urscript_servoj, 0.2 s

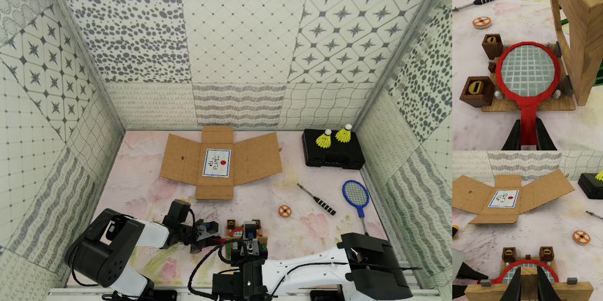R joints 89 99 59 -46 70 86, 165 -10 142, 93 0 -37, 0 -100 0, 16. L joints -23 89 20 13 51 51, 185 83 32, 0 -86 -52, -100 0 0, 16. Camera -109 49 882, 64 1 -77, 0 -100 0
servoj([1.5551, 1.7316, 1.0371, -0.8006, 1.2133, 1.4979]) # right
rq_move(210) # right
servoj([-0.4052, 1.5587, 0.3469, 0.2323, 0.8902, 0.8855]) # left
rq_move(211) # left

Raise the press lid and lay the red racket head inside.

rq_move(216) # right
servoj([-0.3769, 1.6725, 0.3108, 0.4175, 0.9631, 0.8721]) # left
rq_move(255) # left
